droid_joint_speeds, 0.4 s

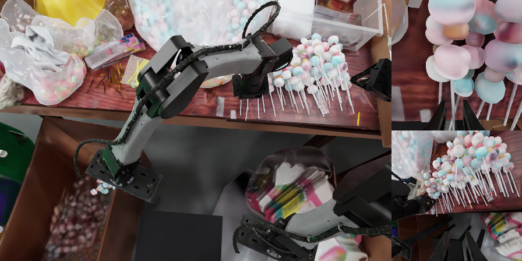R joints -15 104 105 -77 -32 -16, 391 -244 241, 34 46 -82, 16 -89 -43, 22. L joints -34 126 96 -55 -1 -59, 366 -14 33, 9 -4 -99, 42 -90 7, 22. Camera -65 -25 814, 32 14 -94, 40 -92 0

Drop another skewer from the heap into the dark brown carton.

[0.00, 0.00, 0.00, 0.00, 0.00, 0.00, 0.77, 0.00, 0.00, 0.00, -0.01, 0.00, -0.01, 0.99]
